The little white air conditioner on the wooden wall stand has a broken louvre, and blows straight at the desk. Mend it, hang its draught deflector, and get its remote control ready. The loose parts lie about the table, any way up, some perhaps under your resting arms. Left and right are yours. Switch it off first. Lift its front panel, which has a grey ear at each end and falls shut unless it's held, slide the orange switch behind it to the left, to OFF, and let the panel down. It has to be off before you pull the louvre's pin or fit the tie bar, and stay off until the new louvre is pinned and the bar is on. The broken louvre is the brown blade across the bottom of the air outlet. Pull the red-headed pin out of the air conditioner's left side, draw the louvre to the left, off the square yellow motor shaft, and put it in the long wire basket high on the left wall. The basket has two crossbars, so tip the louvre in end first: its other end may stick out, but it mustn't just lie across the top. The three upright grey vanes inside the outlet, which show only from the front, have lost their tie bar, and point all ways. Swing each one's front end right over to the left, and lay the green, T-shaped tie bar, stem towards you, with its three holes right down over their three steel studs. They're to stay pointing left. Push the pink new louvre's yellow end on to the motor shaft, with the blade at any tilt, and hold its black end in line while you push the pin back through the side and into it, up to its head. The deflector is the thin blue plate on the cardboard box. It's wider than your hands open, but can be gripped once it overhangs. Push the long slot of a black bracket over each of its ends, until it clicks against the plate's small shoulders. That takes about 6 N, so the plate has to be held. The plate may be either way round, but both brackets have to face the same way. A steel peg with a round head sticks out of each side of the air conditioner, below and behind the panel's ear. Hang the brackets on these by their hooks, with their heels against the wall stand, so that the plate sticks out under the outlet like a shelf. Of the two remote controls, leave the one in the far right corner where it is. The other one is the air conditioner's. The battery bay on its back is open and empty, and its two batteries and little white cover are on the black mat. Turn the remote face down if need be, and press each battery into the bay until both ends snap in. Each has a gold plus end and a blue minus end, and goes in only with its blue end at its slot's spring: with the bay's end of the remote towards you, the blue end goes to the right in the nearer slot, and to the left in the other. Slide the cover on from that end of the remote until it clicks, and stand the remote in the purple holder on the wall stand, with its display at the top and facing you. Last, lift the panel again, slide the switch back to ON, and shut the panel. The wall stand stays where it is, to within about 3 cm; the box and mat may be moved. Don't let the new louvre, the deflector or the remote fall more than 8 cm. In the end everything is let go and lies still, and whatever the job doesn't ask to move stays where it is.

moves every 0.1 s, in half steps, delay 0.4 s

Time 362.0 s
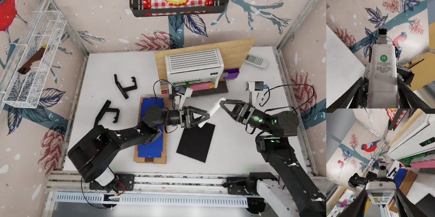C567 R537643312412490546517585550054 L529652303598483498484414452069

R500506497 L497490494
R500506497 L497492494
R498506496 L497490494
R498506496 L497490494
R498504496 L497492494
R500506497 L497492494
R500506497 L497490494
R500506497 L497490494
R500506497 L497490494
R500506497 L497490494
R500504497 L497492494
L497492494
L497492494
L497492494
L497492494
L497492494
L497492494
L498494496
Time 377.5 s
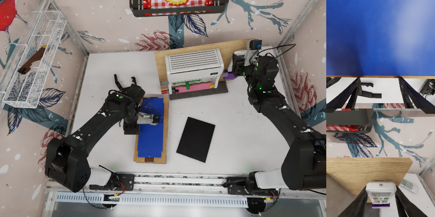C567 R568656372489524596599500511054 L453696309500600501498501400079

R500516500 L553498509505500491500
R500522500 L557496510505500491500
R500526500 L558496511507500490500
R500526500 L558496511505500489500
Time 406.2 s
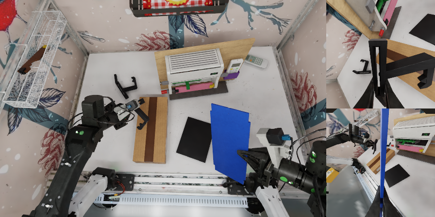C567 R544636269425544550565535567004 L452667320545564562545543422020

R490462513520492502497 L500494503
R490462513520492502497 L499494504
R492462514520494502497 L499494504
R495462520521496504497 L499494504
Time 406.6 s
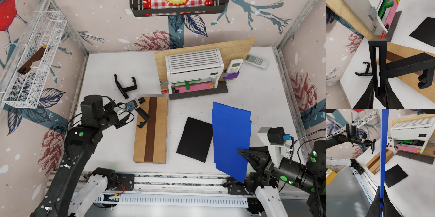C567 R544636270426544552567534566004 L453665320547561564545545423020

R496460521523498502497 L499494504
R495460520523496502497 L499494504
R493460519523494502497 L499494504
R495460520523496502497 L499494504
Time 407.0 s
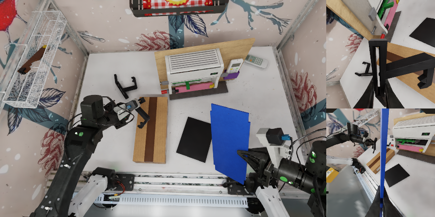C567 R544637269425545549565535567004 L453665320547561563545545423020

R495460520523496502497 L500496503
R493460519523496502497 L500496503
R495460520523496502497 L500496503
R495460520523496502497 L499496501
R496460521524498504497
R500500500500500500497 L500500500
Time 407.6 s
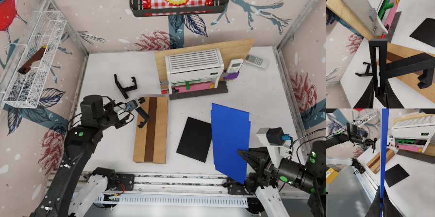C567 R544637269426545550566535567004 L453665320547561564545546423020

hold
hold
R497488509508500500497
R499484513513498501497
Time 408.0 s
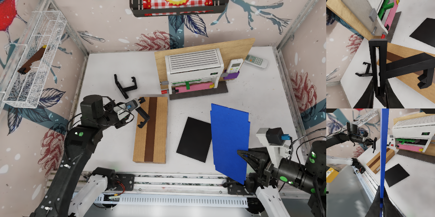C567 R544637269426545549566535567004 L453665320547561564545546423020

R498482514514498502497
R498470523521500504497
R489450526531492505497
R487440526536488506497
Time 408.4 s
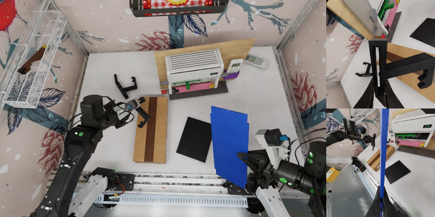C567 R544639267427549547566538564004 L453665321547560564545546423020

R487442526536488506497
R488450519530488506497
R489456517526490505497
R489458514524490504497
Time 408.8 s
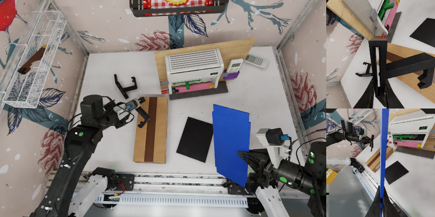C567 R545638269428547551568536564004 L453665321547560564545546423020

R489462512521490504497
R490462513520490502497
R492464514520492502497
R492464514518492504497
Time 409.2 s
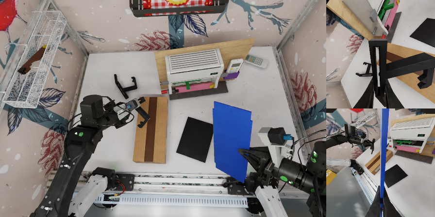C567 R545636270427544552568534566004 L453665321547560564545546423020

R492464512518492504497
R492464512518492504497
R490466510517492502497
R490466510517492502497
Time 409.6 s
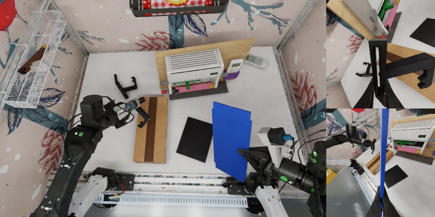C567 R544636270426544552567533567004 L453665321547560564545546423020

R492466512517492502497
R498466517517498502497
R498466517517498502497
R495468514517496502497
